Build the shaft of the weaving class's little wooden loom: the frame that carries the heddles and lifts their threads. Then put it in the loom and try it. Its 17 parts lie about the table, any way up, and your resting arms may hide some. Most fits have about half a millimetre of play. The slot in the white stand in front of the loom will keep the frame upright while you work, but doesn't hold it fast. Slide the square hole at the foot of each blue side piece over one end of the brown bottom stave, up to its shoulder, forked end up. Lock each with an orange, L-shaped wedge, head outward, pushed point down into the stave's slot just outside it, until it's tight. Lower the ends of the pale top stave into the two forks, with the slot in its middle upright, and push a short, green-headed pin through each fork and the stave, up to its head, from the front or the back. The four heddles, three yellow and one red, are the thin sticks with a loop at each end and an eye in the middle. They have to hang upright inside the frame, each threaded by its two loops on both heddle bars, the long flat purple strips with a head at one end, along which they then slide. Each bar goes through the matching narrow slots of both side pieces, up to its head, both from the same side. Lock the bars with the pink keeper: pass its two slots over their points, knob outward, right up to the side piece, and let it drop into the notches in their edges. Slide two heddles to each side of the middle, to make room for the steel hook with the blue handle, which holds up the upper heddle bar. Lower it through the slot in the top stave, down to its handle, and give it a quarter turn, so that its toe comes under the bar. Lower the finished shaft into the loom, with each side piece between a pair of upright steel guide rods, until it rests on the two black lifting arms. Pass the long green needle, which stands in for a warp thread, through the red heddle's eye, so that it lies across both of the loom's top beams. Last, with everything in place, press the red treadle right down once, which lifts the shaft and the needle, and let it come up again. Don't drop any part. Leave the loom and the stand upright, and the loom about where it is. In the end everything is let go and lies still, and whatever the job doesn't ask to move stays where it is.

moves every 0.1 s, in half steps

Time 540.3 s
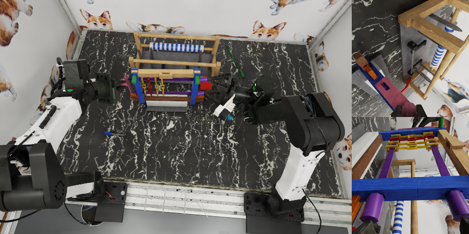C566 R529668354404501528500400502084 L454667356553561559502430571014

L495520496495496504490
L496520495497496502490
L496520495497496502490
L496520495497496502490
L496520495495496504490
L496520495495496504490
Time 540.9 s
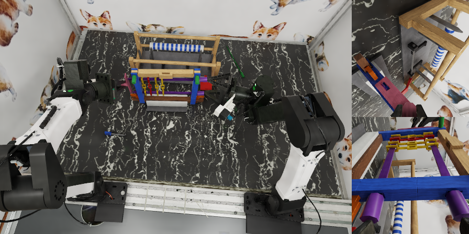C566 R529668354404501528500400502084 L454667356553561559502430571014

L496518495
L496516495
L496516495
L496514495
L496514495
L496514495
L496516495
L496514495
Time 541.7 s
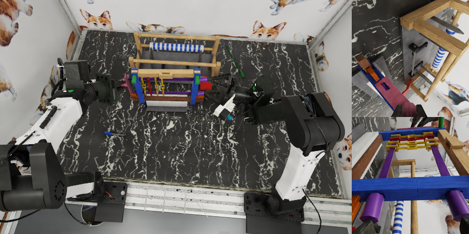C566 R529668354404501528500400502084 L454668356552562559502430572014

L498512497
L498510497
L498510497
L498510497
L499510498
L498510497
L499508498
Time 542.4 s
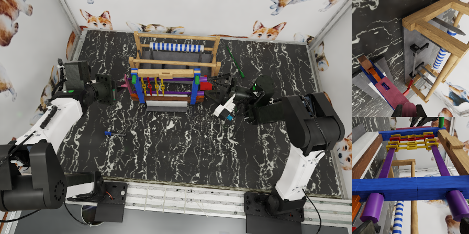C566 R529668354404501528500400502084 L454669356551562559502431572014

L499508498
L499506498
L500506497
L499506498
L499506498
L499506498
L500506497
L500506497
L499506498
L500504500
L500504500
L500504500
hold
L500504500
L500504500
hold
L502504499
L503502500
hold
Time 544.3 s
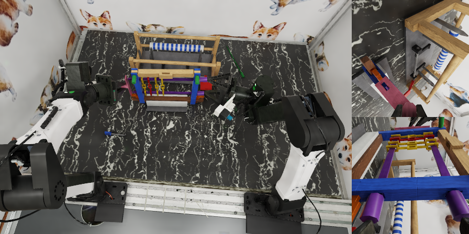C566 R529668354404501528500400502084 L454669355551563559502431573014

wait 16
R499500498500498500500 L502500499
L503500500
L507500499
L510498500
L513494500503498500490
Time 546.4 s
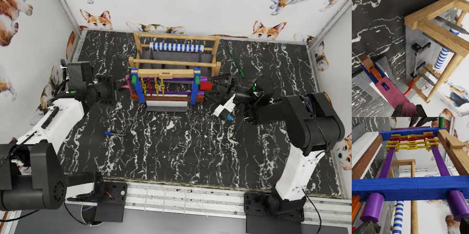C566 R529668354404501528500400502084 L455669355551563558502431573014

L511492501
L508492501
L509492498
R499500498 L510492497503498498490
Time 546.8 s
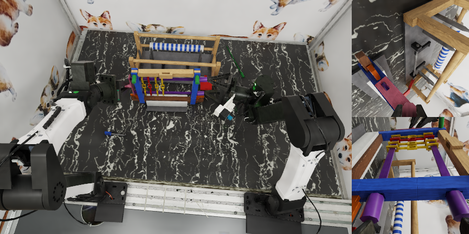C566 R529668354404501528500400503084 L457669356551563559502431573014

L510490497
R499500498 L513490497503500498490
R498500497500498500500 L516490495503502498490
R498500497 L516490495505504496490
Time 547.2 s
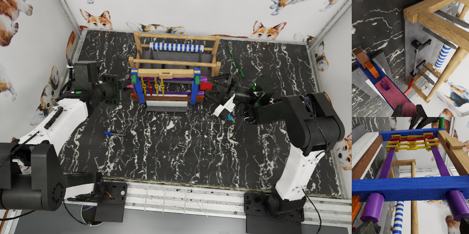C566 R529668354404501528500400503084 L459669355551563558502431573014

R495500496 L518490494505504496490
R495500496 L519492492503504498490
R495500496 L515496493
R496500498 L512500493499504496490
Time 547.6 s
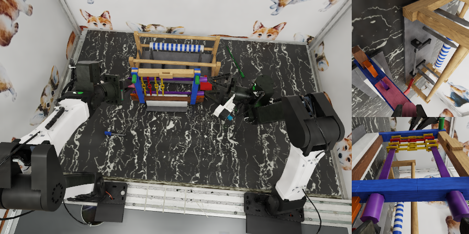C566 R529668354404501528500400503084 L460669356551563559501431572014

R496500498 L514500492499506496490
R496500498 L514500492499506496490
R496500498 L514500492499506496490
R496500498 L514500492499506496490
R496500498 L514500492499506496490
R496500498 L514500492499506496490
L512500493499506496490
L512500493499506496490
L512500493499504496490
L512500493499504496490
R500500500500500500460 L500502497500500500490
R501500502500502500460 L490504500500496503490
